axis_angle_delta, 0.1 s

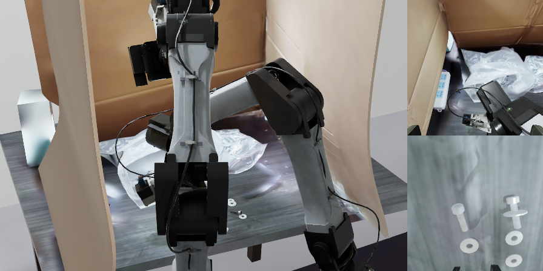R 323 21 43, 5 2 -100, 98 -17 5, 25. L 269 90 424, 84 -2 -54, -3 -100 0, 92. Camera -669 438 844, 79 -37 -49, -42 -91 0

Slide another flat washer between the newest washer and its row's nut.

right position: 2.2 -4.4 0.1; rotation: -0.14 0.02 0.99 8.8
left position: 0.0 0.0 0.0; rotation: 0.51 -0.79 -0.34 0.2; gripper: 9.2
